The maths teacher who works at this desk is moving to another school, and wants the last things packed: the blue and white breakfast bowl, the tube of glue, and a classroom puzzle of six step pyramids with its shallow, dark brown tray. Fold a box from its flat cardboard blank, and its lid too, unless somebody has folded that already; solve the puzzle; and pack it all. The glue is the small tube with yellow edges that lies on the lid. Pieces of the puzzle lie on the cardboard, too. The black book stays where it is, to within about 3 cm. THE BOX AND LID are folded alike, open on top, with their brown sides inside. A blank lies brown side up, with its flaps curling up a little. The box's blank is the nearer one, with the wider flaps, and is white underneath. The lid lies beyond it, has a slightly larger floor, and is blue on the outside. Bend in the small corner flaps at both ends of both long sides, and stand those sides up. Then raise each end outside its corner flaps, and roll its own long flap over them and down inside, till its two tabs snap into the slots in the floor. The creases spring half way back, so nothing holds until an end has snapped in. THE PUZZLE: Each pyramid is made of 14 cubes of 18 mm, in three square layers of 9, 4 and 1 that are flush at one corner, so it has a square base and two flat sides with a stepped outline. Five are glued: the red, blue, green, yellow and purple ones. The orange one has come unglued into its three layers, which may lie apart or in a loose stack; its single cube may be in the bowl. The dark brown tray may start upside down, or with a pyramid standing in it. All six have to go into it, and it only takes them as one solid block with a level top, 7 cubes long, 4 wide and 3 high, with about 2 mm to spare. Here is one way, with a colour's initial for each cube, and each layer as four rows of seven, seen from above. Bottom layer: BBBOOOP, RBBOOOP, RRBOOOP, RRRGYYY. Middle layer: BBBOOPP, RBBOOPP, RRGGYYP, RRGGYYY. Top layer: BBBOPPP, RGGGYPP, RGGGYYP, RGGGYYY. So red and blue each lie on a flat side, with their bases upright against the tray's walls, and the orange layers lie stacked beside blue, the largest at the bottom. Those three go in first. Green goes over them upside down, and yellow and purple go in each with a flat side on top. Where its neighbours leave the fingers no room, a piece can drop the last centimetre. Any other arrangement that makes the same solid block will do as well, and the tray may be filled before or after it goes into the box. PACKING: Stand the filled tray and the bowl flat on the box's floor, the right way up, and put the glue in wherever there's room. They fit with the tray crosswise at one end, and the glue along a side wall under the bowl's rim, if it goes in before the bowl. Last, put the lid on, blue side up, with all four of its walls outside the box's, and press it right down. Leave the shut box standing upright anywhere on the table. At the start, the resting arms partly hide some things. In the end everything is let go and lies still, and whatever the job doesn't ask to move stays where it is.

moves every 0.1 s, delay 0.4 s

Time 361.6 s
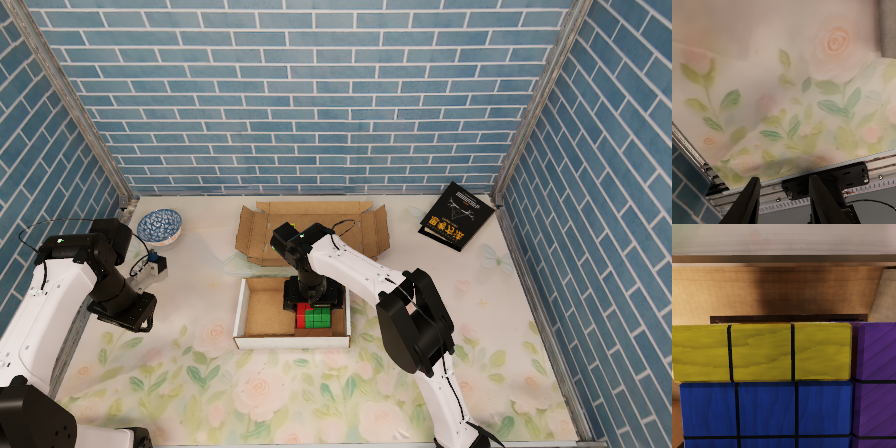C550 R486709358500600502600500504081 L401684336500600500595500469036

R497494524511501501490
R496494526510500502490
R495494522509500502490
R496496519507500502490
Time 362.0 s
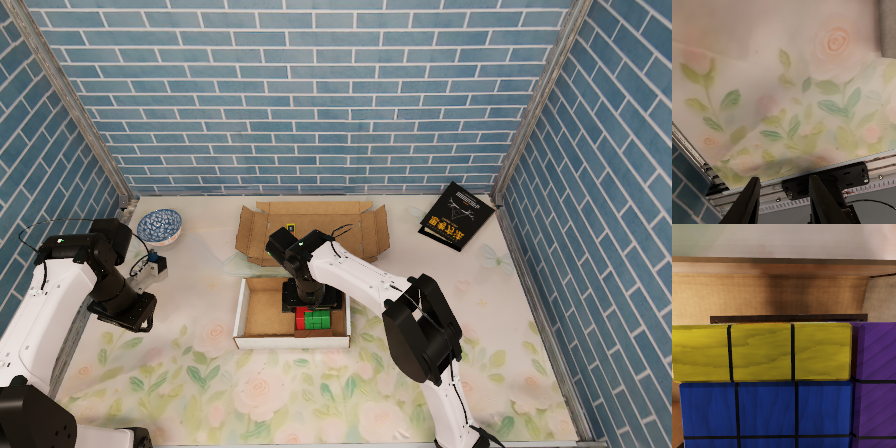C550 R486707359500599512600499505081 L401684336500600500595500469036

R501501513505501500490
R506504510503501499490
R506504509
R505504509
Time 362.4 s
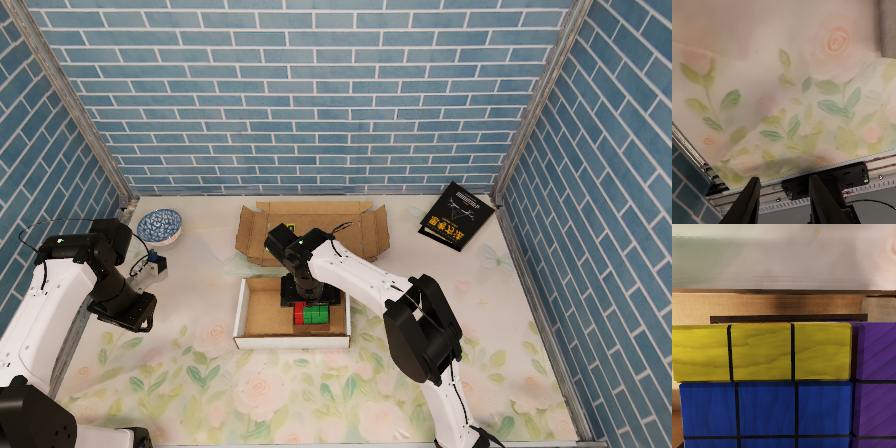C550 R484705362499599517600500505081 L401684336500600500595500469036

R505505509
R505504508
R504504508
R504505508
R504504508
R504505508
R504504508
R504505508
R504504508
R504505508
R504504508
R504505508
R504505508
R504505508
R504504508
R504505508
R504504507
R503503507
R502503506
R502503506
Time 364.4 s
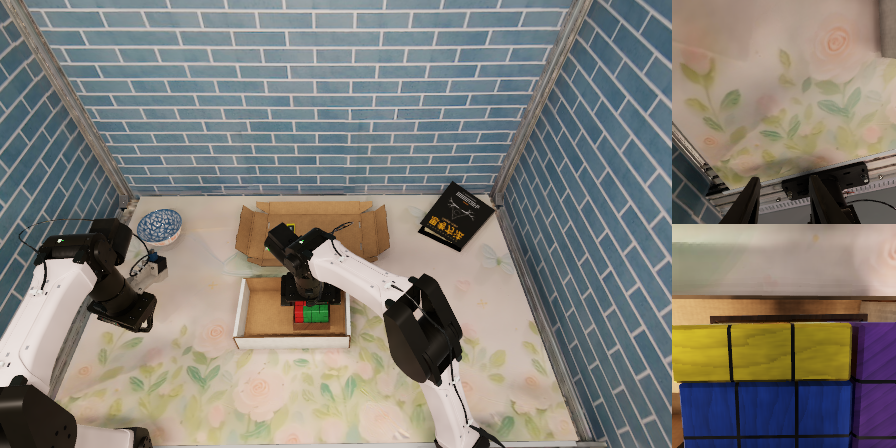C550 R485705363500598517600499505081 L401684336500600500595500469036

R502503506
R502503506
R502503506
R502505507
R502508507
R501510506
R500509505
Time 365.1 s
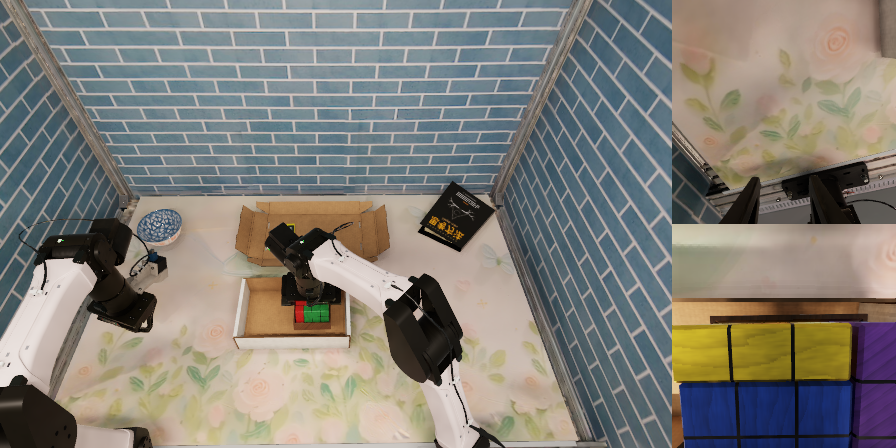C550 R485705363500598518600499504081 L401684336500600500595500469036

R500511503
R501513502
R502515501
R501512502
